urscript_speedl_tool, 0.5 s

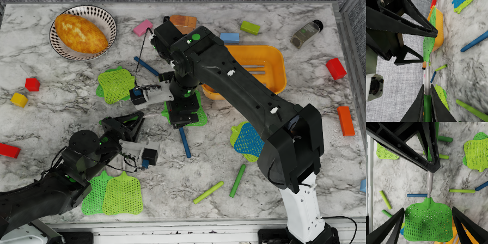R -15 716 308, -24 96 -13, -24 7 97, 89. L -96 722 289, 60 25 76, 3 94 -34, 12. Camera 850, 2 93 36, 100 -2 0

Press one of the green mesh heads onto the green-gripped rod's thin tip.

speedl(in_tool([-0.057, 0.025, -0.006, -0.08, -0.20, 0.07]), a=5) # right
rq_move(120) # right
speedl(in_tool([-0.046, 0.007, -0.007, 0.01, -0.22, -0.01]), a=5) # left
rq_move(255) # left
